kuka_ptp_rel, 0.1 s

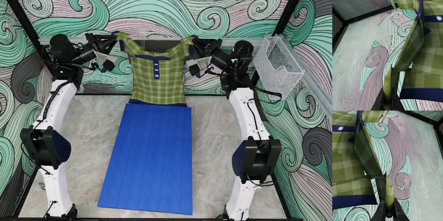R joints 2 111 115 11 -47 -94, 529 -164 509, 64 75 19, -32 4 94, 11. L joints -3 123 131 11 53 88, 552 139 508, 52 -83 20, 30 -4 -95, 11. Camera -117 -55 885, 64 0 -77, 0 -100 1

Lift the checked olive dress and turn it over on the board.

R: GRIP(0.0)
L: PTP_REL {A1 0.00, A2 -0.18, A3 -0.32, A4 0.12, A5 0.00, A6 0.00}
L: GRIP(0.0)
